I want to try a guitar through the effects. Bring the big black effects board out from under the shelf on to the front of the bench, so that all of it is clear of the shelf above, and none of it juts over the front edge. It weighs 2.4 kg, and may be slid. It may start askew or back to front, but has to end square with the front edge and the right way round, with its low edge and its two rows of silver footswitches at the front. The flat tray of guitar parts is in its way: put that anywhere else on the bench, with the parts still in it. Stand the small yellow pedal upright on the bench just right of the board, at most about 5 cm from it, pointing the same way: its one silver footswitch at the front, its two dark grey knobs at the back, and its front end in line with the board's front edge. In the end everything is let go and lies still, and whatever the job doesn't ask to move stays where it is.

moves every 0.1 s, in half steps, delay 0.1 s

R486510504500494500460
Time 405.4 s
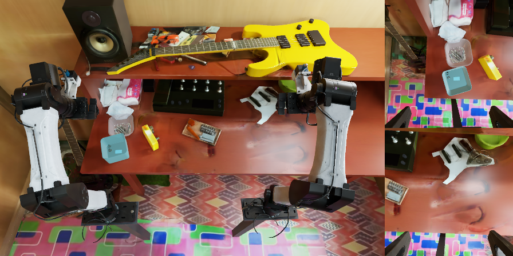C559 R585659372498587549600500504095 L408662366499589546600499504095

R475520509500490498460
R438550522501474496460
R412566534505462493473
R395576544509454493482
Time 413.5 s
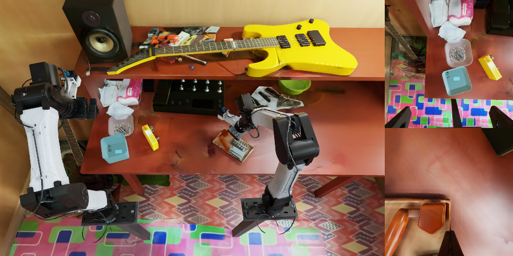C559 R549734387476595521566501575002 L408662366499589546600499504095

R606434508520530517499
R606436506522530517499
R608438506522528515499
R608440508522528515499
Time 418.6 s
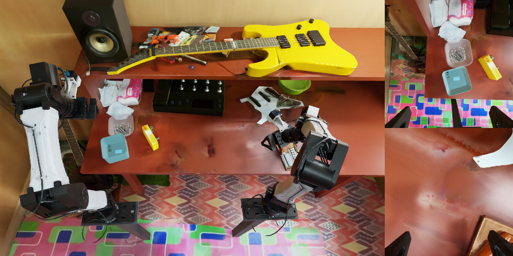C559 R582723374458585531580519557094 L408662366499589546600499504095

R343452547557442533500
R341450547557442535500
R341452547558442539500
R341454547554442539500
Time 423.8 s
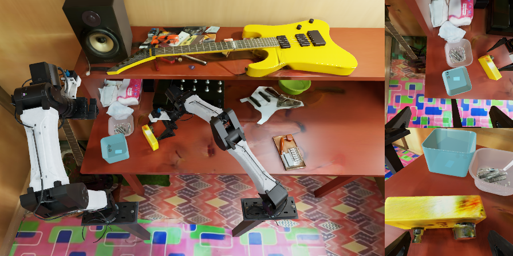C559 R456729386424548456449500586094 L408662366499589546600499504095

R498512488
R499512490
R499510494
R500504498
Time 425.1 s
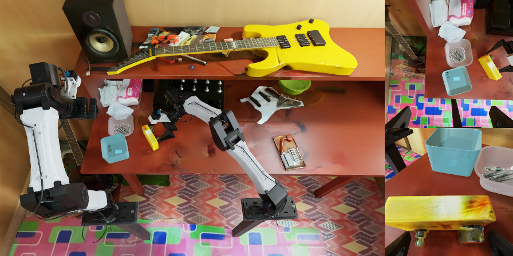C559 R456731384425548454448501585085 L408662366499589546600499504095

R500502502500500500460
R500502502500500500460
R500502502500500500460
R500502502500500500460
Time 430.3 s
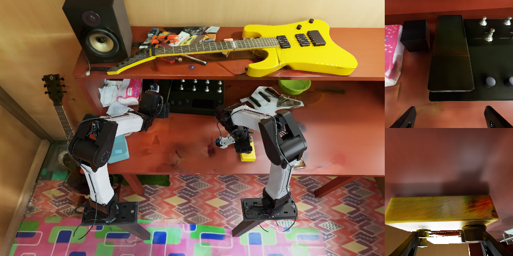C559 R561729369549587501499499600075 L460719416507563578600500491083

R505500495498500498516
R505500495498500498515
R510496497
R514494496
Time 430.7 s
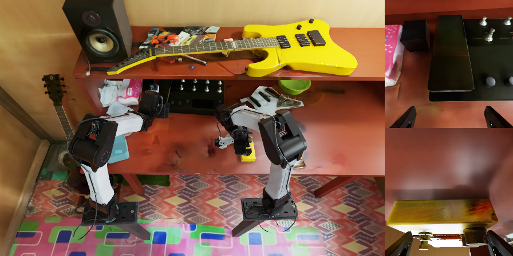C559 R560730369546589500500500600090 L460719416507563578600500491083

R514494496499500494500
R512486496499500494500 L501502510
R512476496 L503502520
R506450499500494500505 L503506538
R501424504501490506505 L502510548
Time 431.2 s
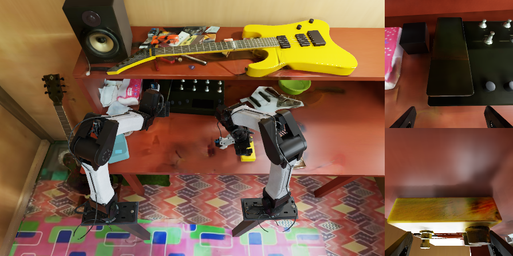C559 R561729368547588499500502600091 L460719418507562578600499492083

R486402514500472528500 L502520546
R472392520496456549500 L503528536
R470406514493450553500 L503532520494502503500
R465424509490448550500 L504528512494504503500
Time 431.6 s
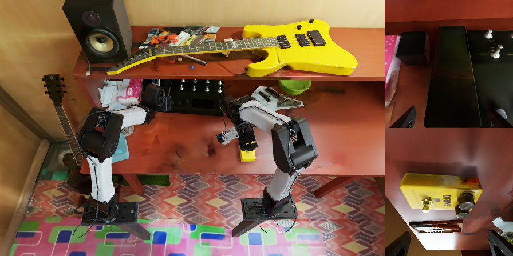C559 R561717371536593504488500599094 L460721427506561579600499494083

R466450502489456538500 L503520506
R470464500492464529500 L503512504
R478472499497478521500 L502508502
R482476500502486514500 L504506499
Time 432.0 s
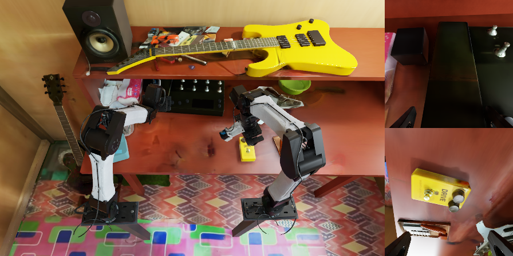C559 R558711372520598503470503595094 L460724428505562578600499494083

R486476502504492512500 L504506497
R489474506505496509500 L504506497
R489474506507498509500 L504506497
R491474507507500507500 L502506498
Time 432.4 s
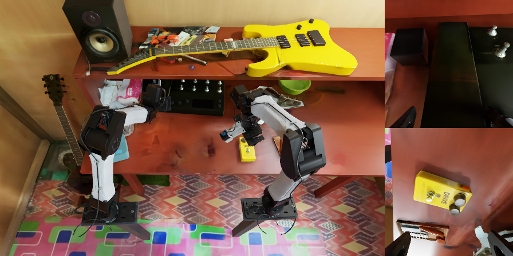C559 R557711371517599502465504594094 L460724428506562578600499494083

R493480505507500505500 L502504498
R494488503
hold
hold
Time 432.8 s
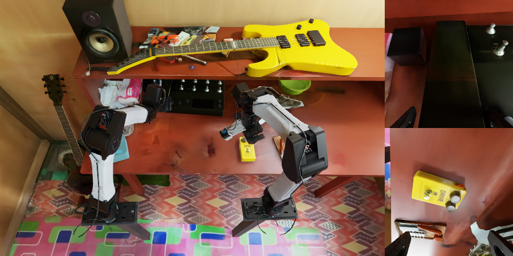C559 R556708372514599505465501594094 L461724428507563578600499492083

hold
hold
L498502500500498500460
L498502500500498500460
L496502501500498500460
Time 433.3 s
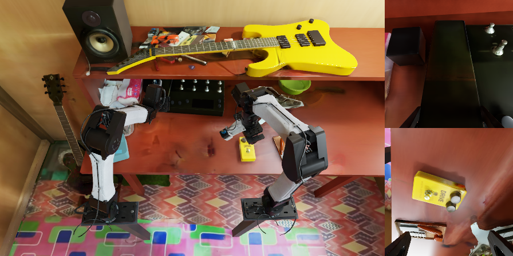C559 R556708371514599505465501594094 L461724428507563577600499491068

L498502500500498500460
L498502498500498500460
L497496496
L497494492
L498494482500502500490
L496494472500504500490
L496496454500508500490
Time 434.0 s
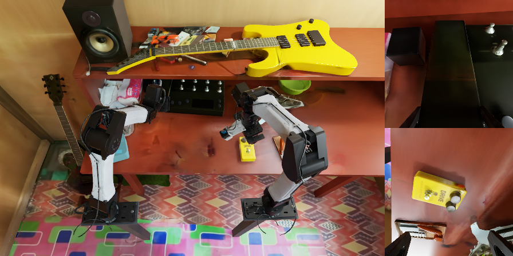C559 R556708372514599505465501594094 L461724428507563578600499491068

L496496436498512500490
L494496422496516503490
L499496415494520503490
L505496413494524503490
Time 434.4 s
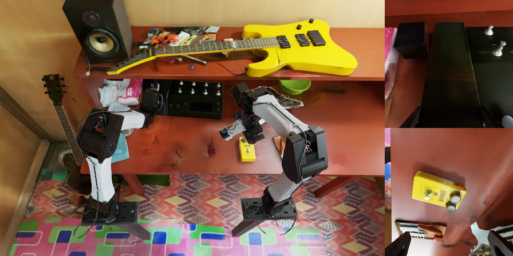C559 R556708372514599505465501594094 L459724422508561579600499491068

L512496410494528503490
L516494409496530503490
L519496411496532503490
L525494410496534503490
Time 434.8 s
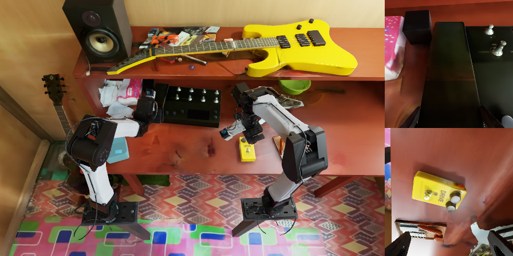C559 R556708372514599505465501594094 L455724412510561578599499489068

L529494410496538503490
L532496407496540503490
L536494407498542502490
L538494406498544502490
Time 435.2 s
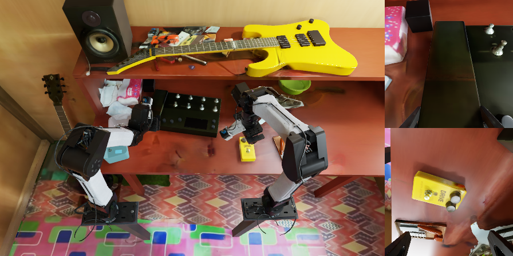C559 R556708372514599505465501594094 L453724402513562577599499484068

L542494406498546502490
L544494405500546502490
L544494405500548500490
L547494411500546500490
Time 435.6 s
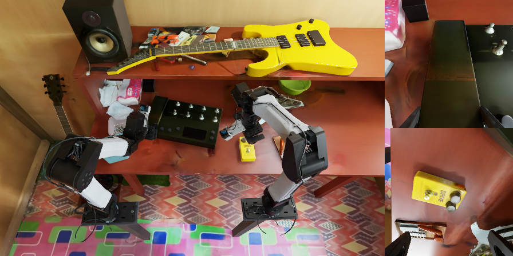C559 R556708372514599505465501594094 L452724391517563576598499478068

L548494417500546500490
L549494429502544500490
L550496435502544500490
L549498445502542500490
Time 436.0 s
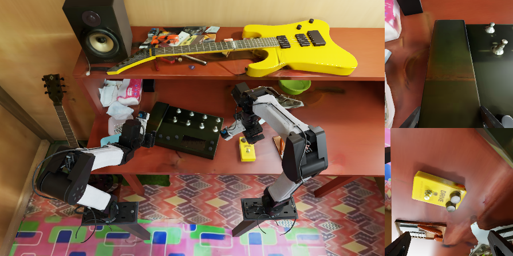C559 R556708372514599505465501594094 L451724383521563574596499473068

L550498451502540500490
L549498457502538500490
L549498461502536500490
L550498463500536500490
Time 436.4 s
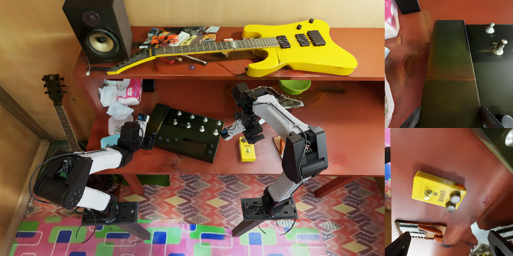C559 R556708372514599505465500594094 L451724381523563574596499471068

L550498463500536500490
L550498463502536500490
L550498463502536500490
L548498465500536500490
L545498472500534500490
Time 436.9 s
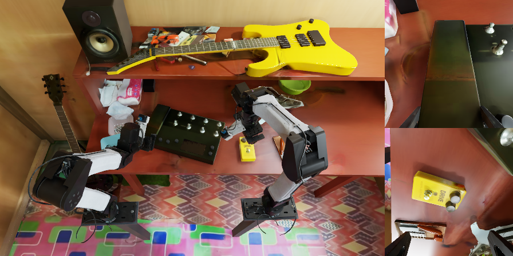C559 R556708372514599505465500594094 L452724380524563574595499470068

L541498476500532500490
L538498481502528500490
L532498484502524500490
L530498486502522500490
